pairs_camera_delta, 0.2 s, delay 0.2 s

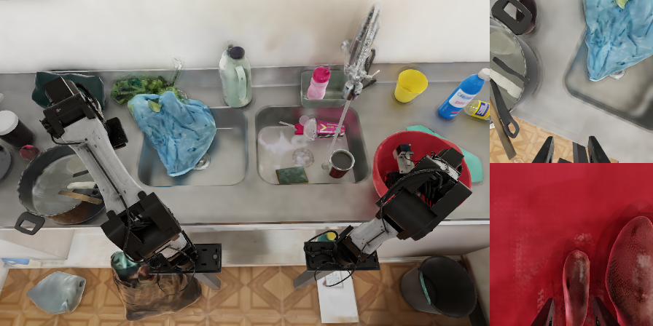R 478 69 935, -1 13 99, 100 1 1, 36. L -343 -49 755, -12 14 98, 91 -39 17, 33. Camera 1037, -2 -47 -89

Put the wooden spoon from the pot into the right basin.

R: position x=+4 y=-38 z=-67 rotation rx=+1.0 ry=+1.0 rz=-0.7 grip=+1 | L: position x=-61 y=+33 z=+26 rotation rx=-4.8 ry=-4.0 rz=-13.1 grip=-1
